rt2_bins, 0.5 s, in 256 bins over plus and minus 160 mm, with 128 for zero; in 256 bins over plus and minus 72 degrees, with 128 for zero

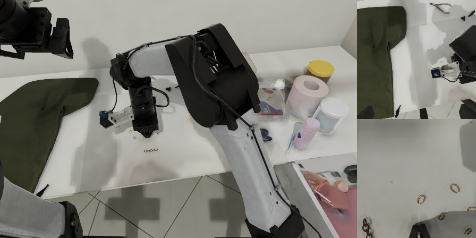R 320 78 13, -1 0 -100, 98 18 -1, 5. L 279 243 305, 48 -1 -88, -1 -100 0, 94. Camera -130 -22 560, 68 1 -73, 1 -100 -1

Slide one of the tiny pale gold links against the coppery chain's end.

0 102 102 139 130 126 128 250 128 128 128 128 128 128 0
